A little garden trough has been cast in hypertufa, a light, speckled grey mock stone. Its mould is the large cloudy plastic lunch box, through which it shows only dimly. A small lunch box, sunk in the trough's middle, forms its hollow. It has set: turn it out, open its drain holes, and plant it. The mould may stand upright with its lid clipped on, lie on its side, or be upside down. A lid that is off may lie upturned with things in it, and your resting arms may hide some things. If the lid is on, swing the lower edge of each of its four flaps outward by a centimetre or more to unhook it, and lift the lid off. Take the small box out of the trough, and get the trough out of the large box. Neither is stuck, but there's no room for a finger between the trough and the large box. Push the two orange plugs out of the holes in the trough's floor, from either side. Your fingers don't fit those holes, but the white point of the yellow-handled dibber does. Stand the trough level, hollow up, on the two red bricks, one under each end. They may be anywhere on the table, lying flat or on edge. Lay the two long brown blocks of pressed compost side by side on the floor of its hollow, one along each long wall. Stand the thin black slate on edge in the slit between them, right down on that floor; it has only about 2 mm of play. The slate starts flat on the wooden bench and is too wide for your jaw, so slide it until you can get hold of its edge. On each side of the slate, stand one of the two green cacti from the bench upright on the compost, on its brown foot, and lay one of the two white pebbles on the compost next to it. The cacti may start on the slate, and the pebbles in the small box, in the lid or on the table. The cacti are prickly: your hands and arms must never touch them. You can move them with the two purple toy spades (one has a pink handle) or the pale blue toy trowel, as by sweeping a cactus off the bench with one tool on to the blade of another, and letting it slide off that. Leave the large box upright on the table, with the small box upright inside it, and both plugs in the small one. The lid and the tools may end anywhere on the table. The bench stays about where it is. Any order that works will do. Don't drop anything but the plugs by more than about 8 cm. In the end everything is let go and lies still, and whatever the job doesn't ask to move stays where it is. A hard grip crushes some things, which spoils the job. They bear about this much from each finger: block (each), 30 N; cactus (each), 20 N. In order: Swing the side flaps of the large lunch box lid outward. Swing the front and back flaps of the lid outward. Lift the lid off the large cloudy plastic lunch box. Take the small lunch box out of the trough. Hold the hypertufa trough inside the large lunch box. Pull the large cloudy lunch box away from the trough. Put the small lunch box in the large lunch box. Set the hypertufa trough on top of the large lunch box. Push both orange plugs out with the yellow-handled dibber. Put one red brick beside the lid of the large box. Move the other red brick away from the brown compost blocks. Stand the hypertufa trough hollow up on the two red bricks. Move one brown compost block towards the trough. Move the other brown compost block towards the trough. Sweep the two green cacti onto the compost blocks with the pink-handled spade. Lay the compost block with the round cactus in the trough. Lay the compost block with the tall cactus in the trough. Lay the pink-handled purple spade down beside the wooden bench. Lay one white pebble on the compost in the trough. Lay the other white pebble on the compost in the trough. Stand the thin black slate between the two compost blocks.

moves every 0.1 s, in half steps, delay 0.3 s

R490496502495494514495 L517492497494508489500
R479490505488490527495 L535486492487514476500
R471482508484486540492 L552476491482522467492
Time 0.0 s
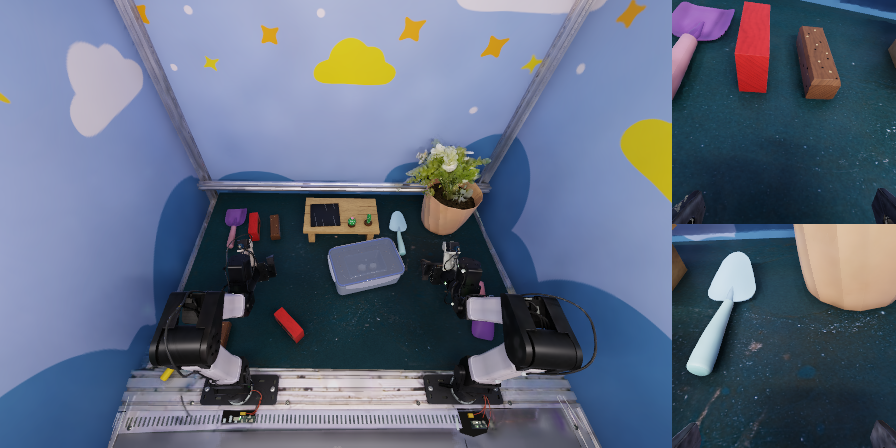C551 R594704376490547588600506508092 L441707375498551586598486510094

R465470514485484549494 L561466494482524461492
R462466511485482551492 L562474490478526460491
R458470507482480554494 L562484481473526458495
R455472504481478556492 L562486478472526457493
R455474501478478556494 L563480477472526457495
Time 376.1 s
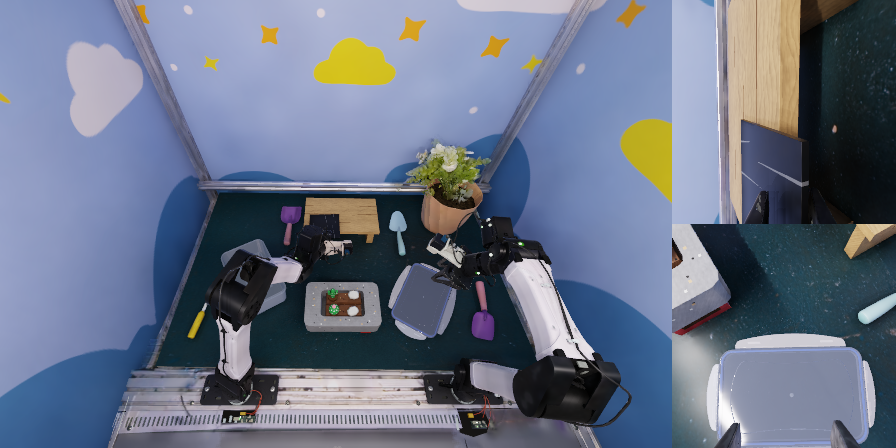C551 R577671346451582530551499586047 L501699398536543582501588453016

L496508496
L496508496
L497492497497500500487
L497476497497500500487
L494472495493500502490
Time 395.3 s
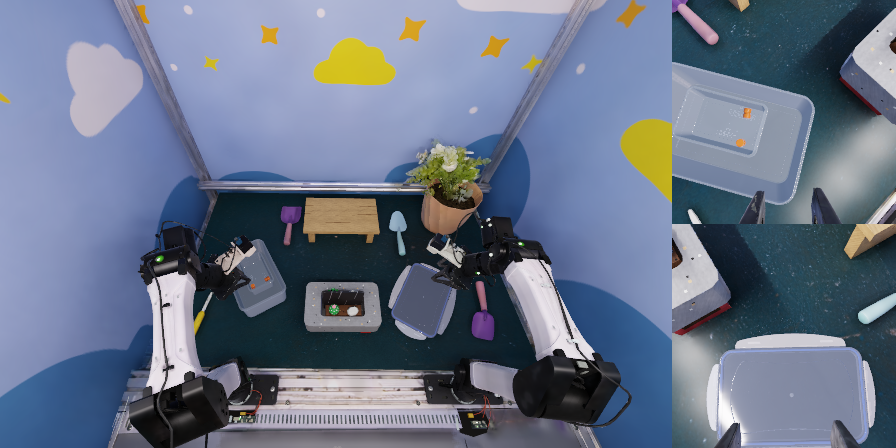C551 R577671346451582530551499586047 L446667336541582540571499430024

hold
hold
hold
hold
hold
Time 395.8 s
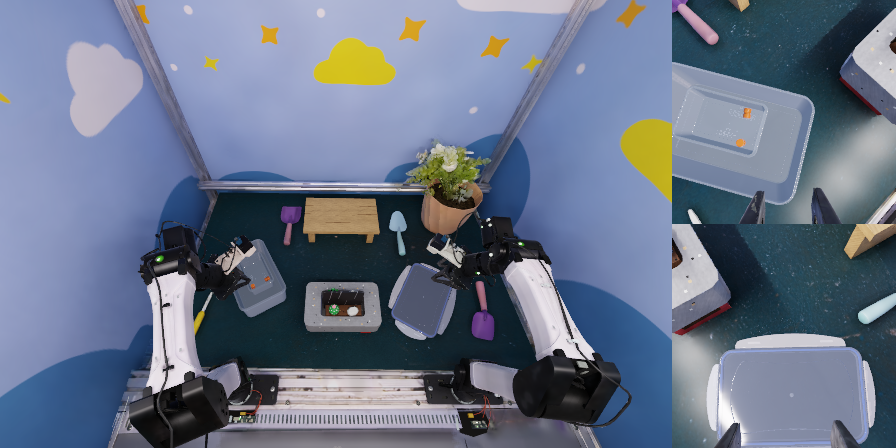C551 R577671346451582530551499586047 L446667336541582540571499430024

hold
hold
hold
hold
hold
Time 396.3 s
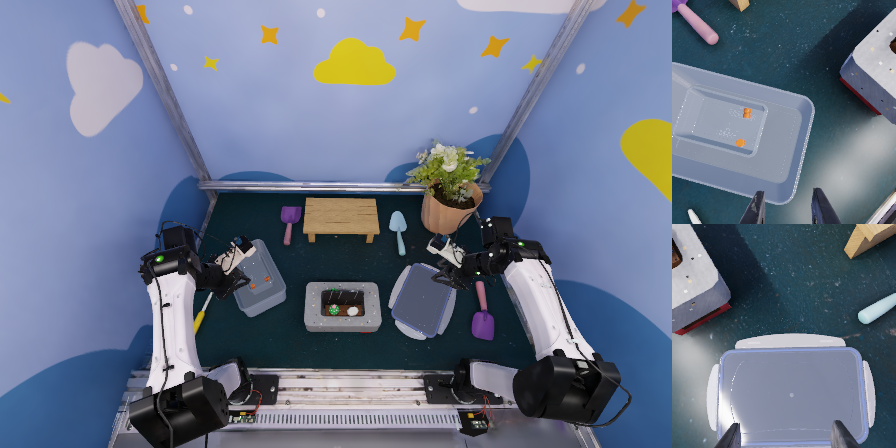C551 R577671346451582530551499586047 L446667336541582540571499430024

done
